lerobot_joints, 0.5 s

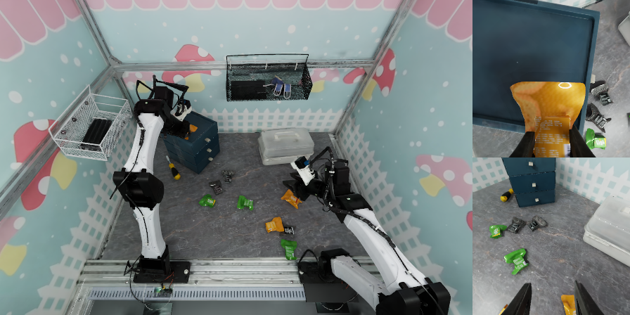R joints 9 53 41 -23 -32 -20, 278 -173 214, 61 62 -49, 71 -71 -1, 44. L joints -3 120 136 -79 11 18, 479 248 263, 45 -21 -87, -39 -92 2, 30. Camera -136 30 859, 63 0 -78, 0 -100 0
{"right_j1.pos": 8.5, "right_j2.pos": 52.6, "right_j3.pos": 41.1, "right_j4.pos": -22.7, "right_j5.pos": -32.2, "right_j6.pos": -19.6, "right_grip.pos": 48, "left_j1.pos": -3.4, "left_j2.pos": 119.7, "left_j3.pos": 136.5, "left_j4.pos": -78.7, "left_j5.pos": 11.2, "left_j6.pos": 17.7, "left_grip.pos": 33}

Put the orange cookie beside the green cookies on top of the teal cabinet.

{"right_j1.pos": 8.5, "right_j2.pos": 52.6, "right_j3.pos": 41.1, "right_j4.pos": -22.7, "right_j5.pos": -32.2, "right_j6.pos": -19.6, "right_grip.pos": 48, "left_j1.pos": -3.6, "left_j2.pos": 121.6, "left_j3.pos": 135.9, "left_j4.pos": -75.2, "left_j5.pos": 9.3, "left_j6.pos": 16.4, "left_grip.pos": 48}
